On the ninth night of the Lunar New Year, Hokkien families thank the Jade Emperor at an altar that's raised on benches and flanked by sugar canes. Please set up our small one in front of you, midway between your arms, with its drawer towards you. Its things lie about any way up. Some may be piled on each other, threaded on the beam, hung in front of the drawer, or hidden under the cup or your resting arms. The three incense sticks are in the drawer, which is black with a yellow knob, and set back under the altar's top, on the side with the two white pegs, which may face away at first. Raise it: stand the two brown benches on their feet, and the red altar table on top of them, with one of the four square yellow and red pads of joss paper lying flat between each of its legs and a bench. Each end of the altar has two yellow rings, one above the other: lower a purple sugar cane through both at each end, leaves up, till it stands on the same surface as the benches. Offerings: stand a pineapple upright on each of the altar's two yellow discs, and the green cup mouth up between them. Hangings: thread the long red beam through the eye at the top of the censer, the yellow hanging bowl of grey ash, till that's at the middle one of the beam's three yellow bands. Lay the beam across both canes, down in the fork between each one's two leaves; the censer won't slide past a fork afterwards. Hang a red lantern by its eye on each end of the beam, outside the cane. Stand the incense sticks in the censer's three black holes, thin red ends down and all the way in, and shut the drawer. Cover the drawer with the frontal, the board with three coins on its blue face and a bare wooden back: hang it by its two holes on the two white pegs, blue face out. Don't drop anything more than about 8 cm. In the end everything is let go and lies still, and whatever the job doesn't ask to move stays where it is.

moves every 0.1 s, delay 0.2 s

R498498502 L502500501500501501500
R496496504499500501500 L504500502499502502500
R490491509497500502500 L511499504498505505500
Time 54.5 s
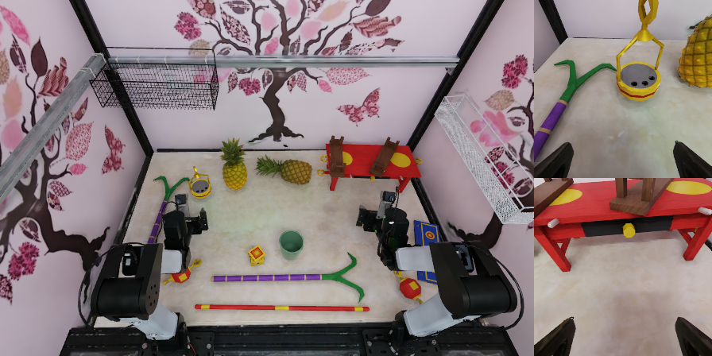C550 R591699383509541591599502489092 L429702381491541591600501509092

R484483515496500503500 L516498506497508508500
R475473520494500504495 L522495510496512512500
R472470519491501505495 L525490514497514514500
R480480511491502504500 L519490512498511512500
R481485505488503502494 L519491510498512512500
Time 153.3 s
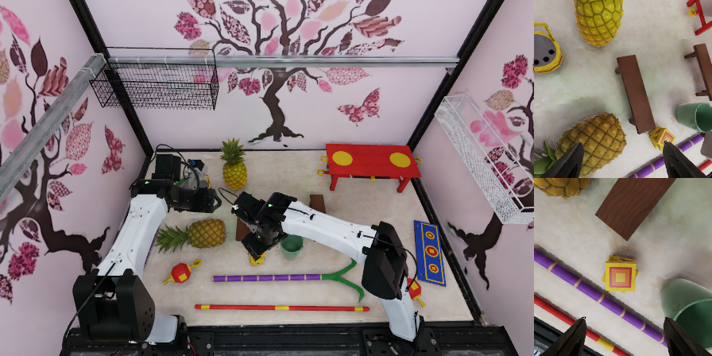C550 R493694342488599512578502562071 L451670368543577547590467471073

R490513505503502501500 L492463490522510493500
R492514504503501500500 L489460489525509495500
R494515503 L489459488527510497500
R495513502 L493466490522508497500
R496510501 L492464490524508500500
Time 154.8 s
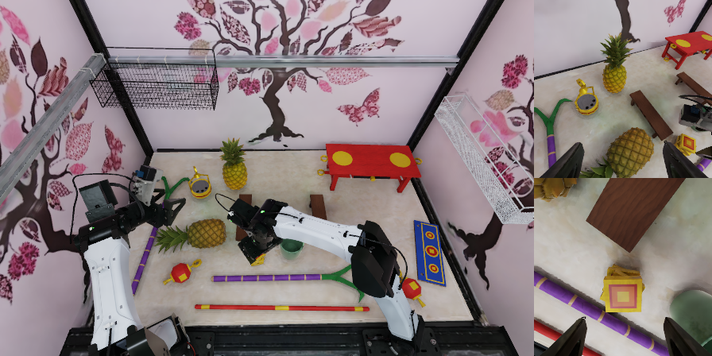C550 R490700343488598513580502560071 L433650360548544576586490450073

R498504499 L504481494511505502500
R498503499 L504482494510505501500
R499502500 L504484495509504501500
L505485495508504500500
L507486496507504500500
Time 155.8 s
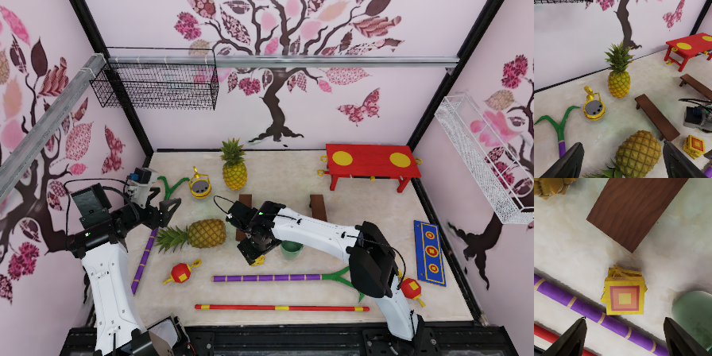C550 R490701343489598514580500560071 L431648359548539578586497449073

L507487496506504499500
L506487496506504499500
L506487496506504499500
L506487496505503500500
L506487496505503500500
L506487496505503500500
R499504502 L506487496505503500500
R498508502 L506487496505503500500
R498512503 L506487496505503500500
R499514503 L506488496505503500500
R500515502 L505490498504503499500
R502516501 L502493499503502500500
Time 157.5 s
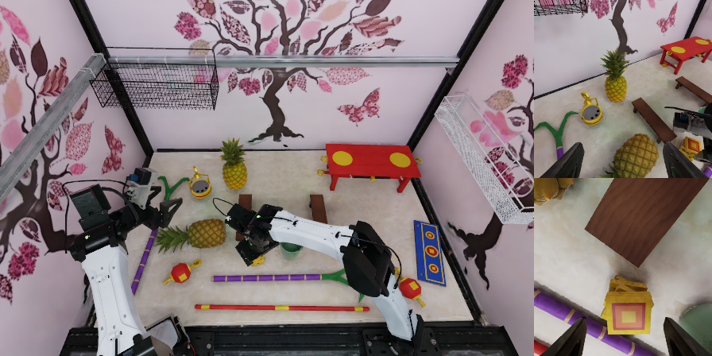C550 R488706344488598515580501560071 L433645358550536579585499447073

R504508499 L500496501
R505507499 L500496501
R505507499 L500497501
R504506499 L500497500
R503504499 L500498500
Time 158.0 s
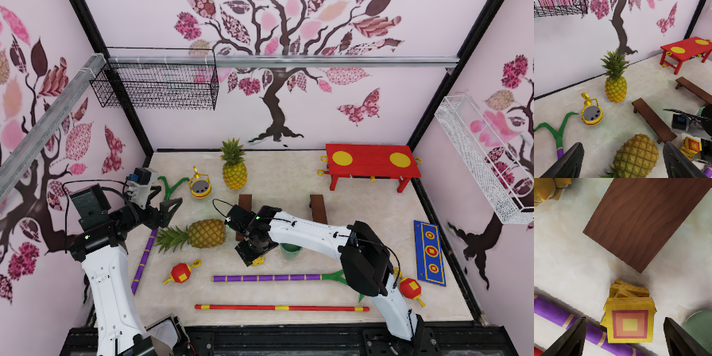C550 R488707344488598515580501560071 L433645358550536579585499447073

R503504499 L499498500
R503504499
R503504499
R503504499
R503504499
R503504499
R503503499
R503502499
R502501500
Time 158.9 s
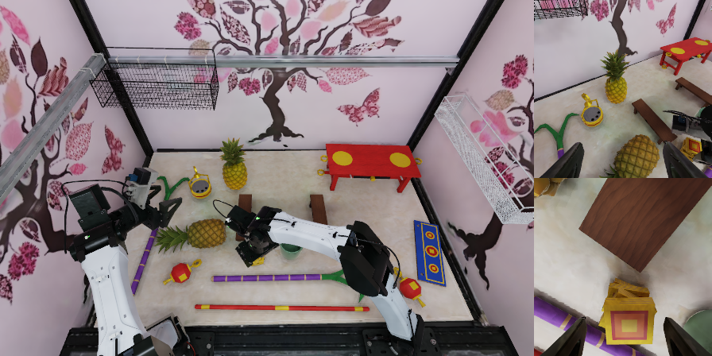C550 R488708344489598514580501560071 L433644358550535579584500446073

hold
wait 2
R500500500500499501495
R500500500500499501495
R500499500500499501492
R499496501500499501492
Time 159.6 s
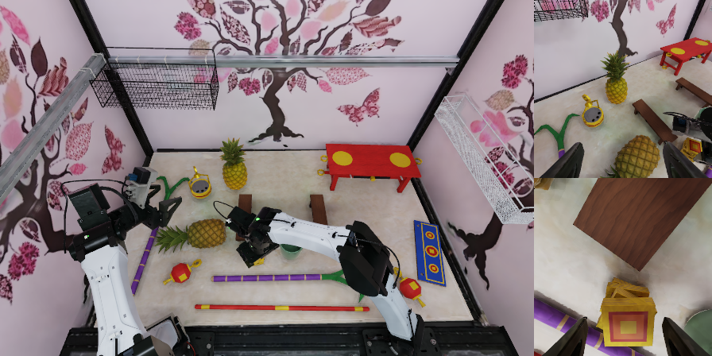C550 R489709344489598514580500560067 L433644358550535579584500446073

R499496501500499501492
R499496501500500501492
R499496501500500501492
R499496501500500501492
R499496501500500501492
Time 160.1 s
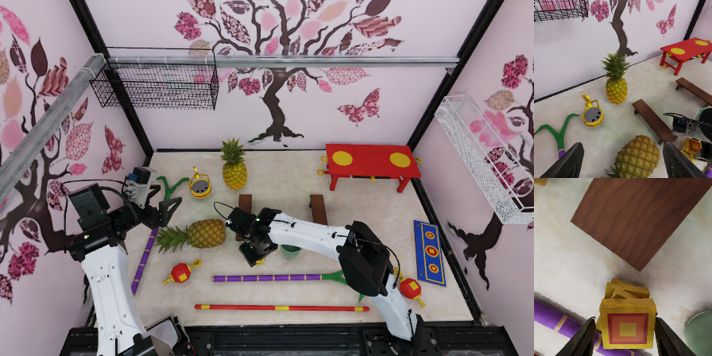C550 R489710344489598514580500560053 L433644358550535579584500446073

R499496501500500501492
R499496501500500501492
R499496501500500501492
R499496500500500501492
R499496500500500501495
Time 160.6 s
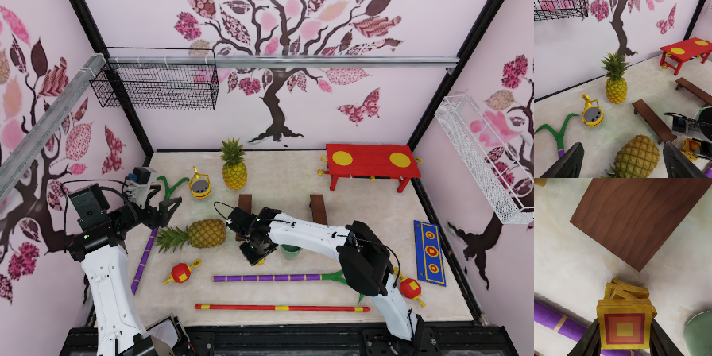C550 R489710344489598514580500560041 L433644358550535579584500446073

R499496500500500501506
R499496500
R499496500
R499496500
R499496500
R499496500
R499497500
R499497500
R499497500
R499497500
R499497500
R499497500
R499497500
R499497500
R499493500 L502501500499500499500
R500489500 L504503500497499498500
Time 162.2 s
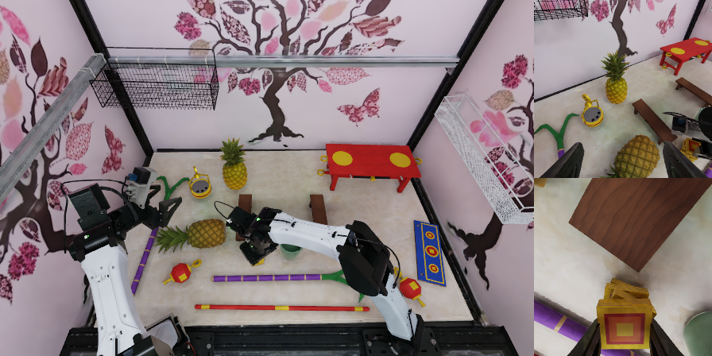C550 R489710344489598514580501560042 L433644358550535579584500446073

R500481500 L509507499493499497500
R501476499 L513511499489497495500
R503470501 L519517497483496494500
R505468503500501500500 L521521496479493493500
R511467510500504500500 L523525494476492494500
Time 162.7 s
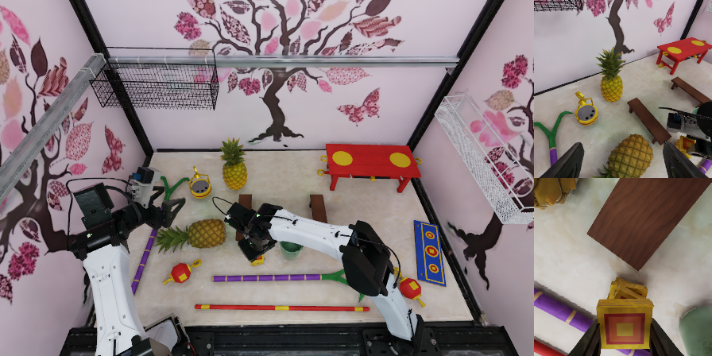C550 R487703345487598515580502560042 L437647358553539575584492446073

R517467517500506501500 L523527492474490495500
R524471524500508500500 L521527491474489497500
R528476527500510500500 L519527491475488498500
R524483522500508499500 L512523493479488499500
R527490520499508497500 L511524493480488501500
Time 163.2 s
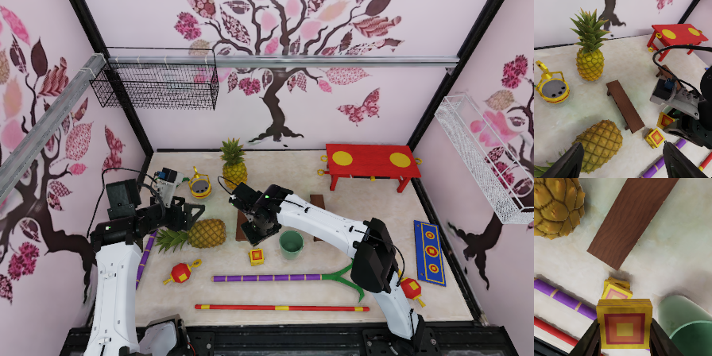C550 R491690352484597518584504555042 L448654355554555564584474452073

R529493521498509497500 L513525493480488502500
R529496521498509497500 L514524493482490503500
R533499524497510496500 L515525491482489505500
R534501524497510496500 L515526491482488507500
R531504521497509496500 L515525491483488507500
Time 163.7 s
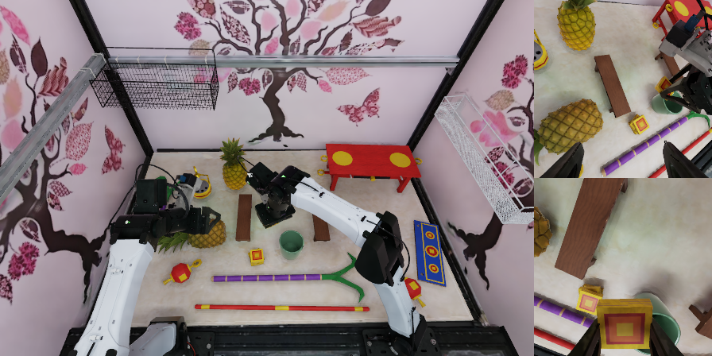C550 R503685364488597519590503543042 L458663351549570552587464467073

R532509521496509496500 L514526491484487509500
R533512521496510496500 L514527490486485510500
R530512520496509496500 L513524491488486511500
R532514521496510496500 L512525490490485512495
R533517522495510496500 L510527490491484514495
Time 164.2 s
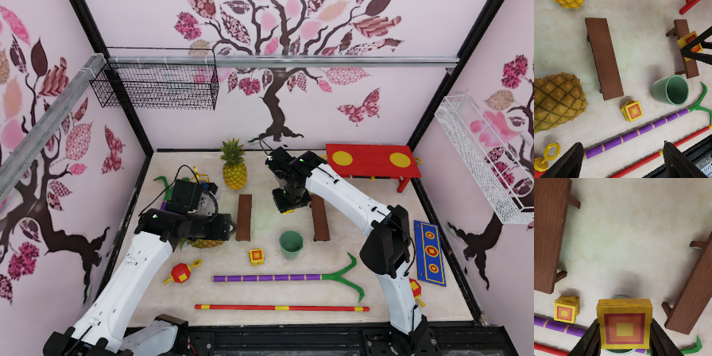C550 R516683374492598519596502529042 L470672345540583538591466478073

R532520521494510496500 L509526491493485515500
R533524522494511496500 L510530489495485516500
R533526522494511496500 L509532490498484517500
R530525519495510497500 L507530490500484516500
R529527522496510498500 L509533492505484515500
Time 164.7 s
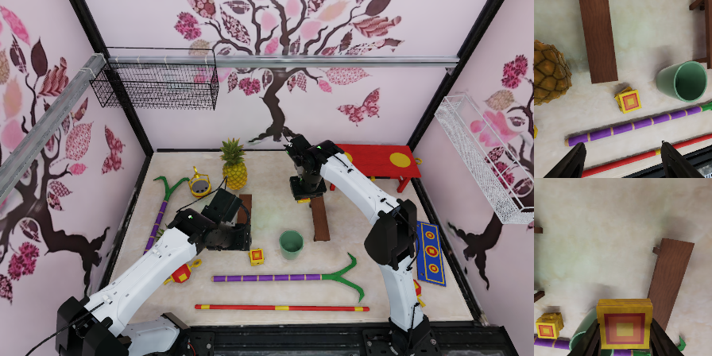C550 R529684384495598519599502515042 L479681339524592532597479489069

R527528524497511499500 L512534495509483514500
R523530523498510499500 L512531498512485512500
R518535520498509499500 L510529502514485510500
R514535515498507499500 L505526505515486509500
R511536510497506499500 L502524506514487508500
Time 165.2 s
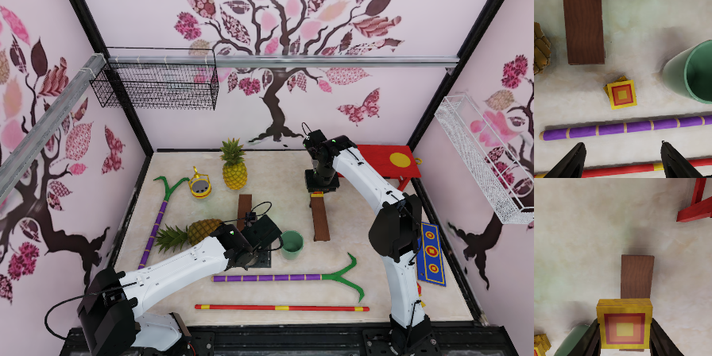C550 R541687393497598519600502503042 L489693334508592537600493498069

R509533507496504499500 L499519506512490507500
R505531505497503499500 L492515509510492505500
R502531503497502499500 L488513512508494505500
R500531500497502499500 L486514511506495505500
R500527500497502499500 L486513511505496506500
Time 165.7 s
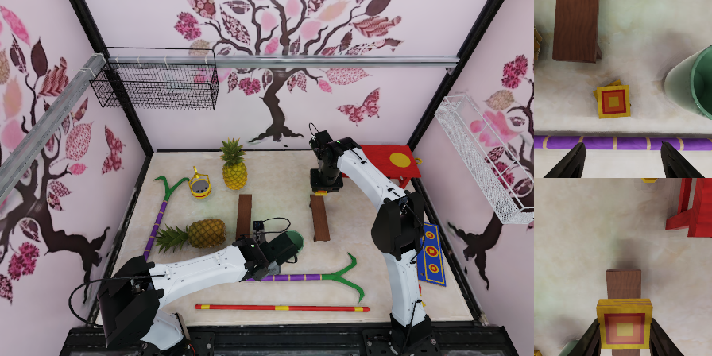C550 R545692395498598520600502499042 L492699334501589545600496505069

R499523501498502499500 L486513510504497506500
R499521501 L486512508504498506500
R498519498498501499500 L488509505503499506500
R498516495497499498500 L489507503502499505500
R498513495497499498500 L490505502502499505500
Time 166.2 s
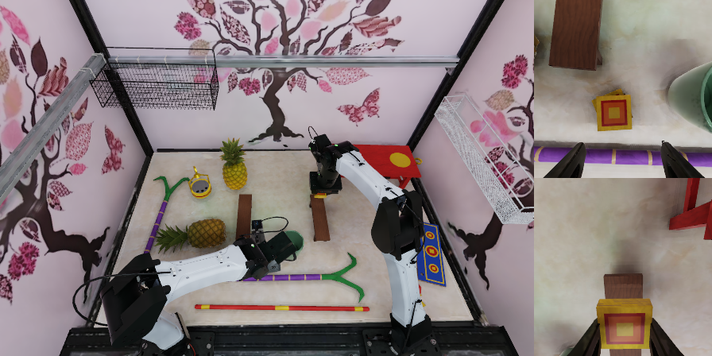C550 R545696395498598520600502499042 L492702337501588547600495507069

R498512496 L490506502502499505500
R499512497 L490506501502499505500
R499512497 L490506501502499505500
R499512497 L489506501502499505500
R499512497 L489506500502499505500
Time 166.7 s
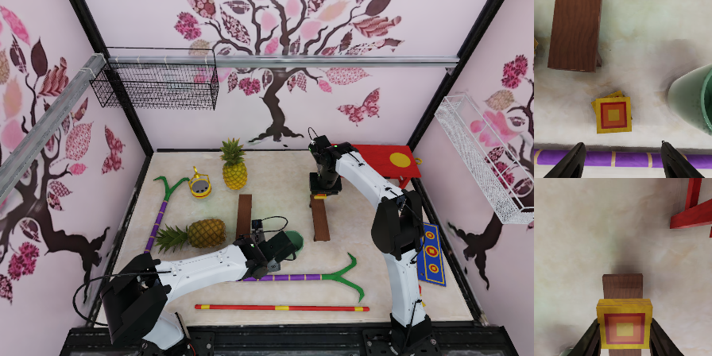C550 R545696395498598519600502499042 L492702338501588547600494507069

R499512497 L489506500502499506500
R499512497 L488506500501499506500
R499512497 L488506500501499506500
R500511497 L488506500501499506500
R500511497 L488506500501499506500
R501511497 L488506500501499506500
R501511497 L489506499501499506500
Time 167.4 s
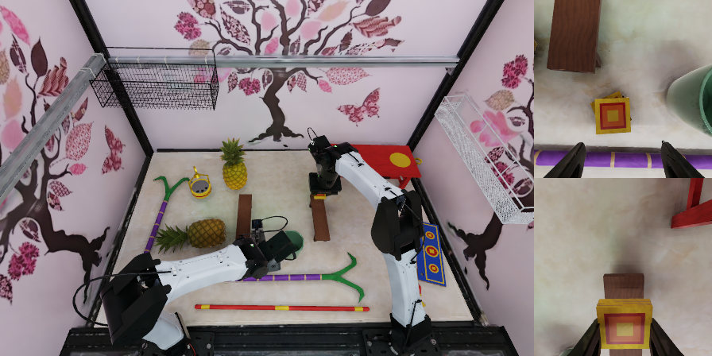C550 R544696395498598519600502499042 L492702338502588548600494507069

R501511497 L490505499501499505500
R500510498 L493503500501499503500
R500510498 L495502500
R500510498 L496501500
R500510498 L496501500
